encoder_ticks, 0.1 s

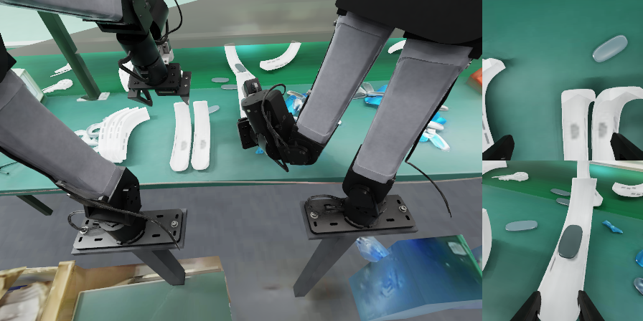R joints 52 93 12 52 35 14, 263 -34 53, 88 22 -42, 26 -96 6, 37. L joints -13 80 56 -47 -3 -10, 294 170 113, 32 -2 -95, -5 -100 0, 91. Camera -203 4 458, 64 -1 -77, -5 -100 -3
2642,3106,2183,2636,2443,2207,37,1895,2955,2683,1511,2017,1934,91

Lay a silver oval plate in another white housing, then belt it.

2564,3168,2256,2727,2269,2119,0,1903,2927,2678,1526,2016,1956,92
